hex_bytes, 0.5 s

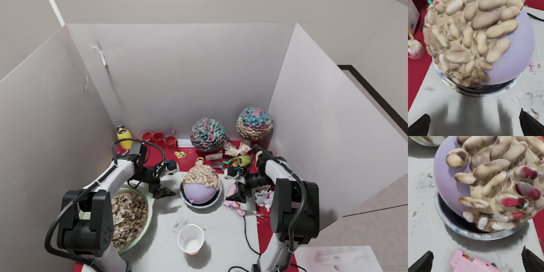R 111 770 381, -80 60 4, 7 3 100, 91. L -123 753 392, 71 69 8, 18 -7 -98, 92. Camera 861, 1 76 65, 100 -1 0

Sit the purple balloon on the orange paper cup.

83D8B68428688387BF0137FD7D88A87778358AE000
